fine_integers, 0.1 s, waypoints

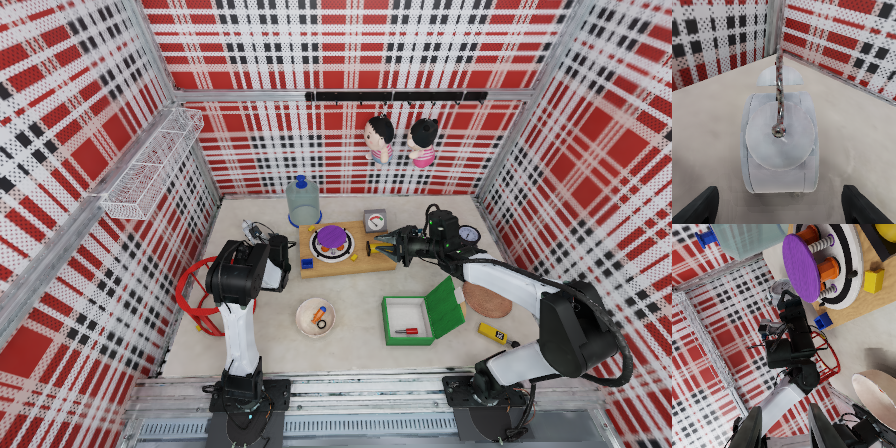R 339 -50 204, 37 87 -34, -46 -15 -87, 31. L 465 345 56, 79 54 -28, 59 -79 15, 80. Camera -140 91 837, 66 -2 -75, -2 -100 1
33936,-4958,20391,-17728,7299,-176,3128,46528,34463,5556,-21673,-8566,-16976,7965

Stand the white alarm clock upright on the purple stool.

33938,-4981,20409,-17611,7266,-157,3206,46768,34890,6218,-21273,-8935,-17390,7832
